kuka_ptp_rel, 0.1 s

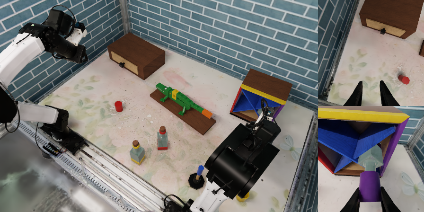R joints -11 99 36 39 -13 -10, 441 -351 102, 91 6 -40, 9 -99 6, 33. L joints 16 58 60 -57 1 1, 250 372 226, 55 15 -82, 25 -97 -1, 30. Camera -164 -296 817, 51 35 -78, 57 -82 0

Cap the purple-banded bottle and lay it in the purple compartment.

R: PTP_REL {A1 0.33, A2 0.98, A3 1.39, A4 -0.38, A5 0.45, A6 0.14}
R: GRIP(14.5)
L: GRIP(30.0)
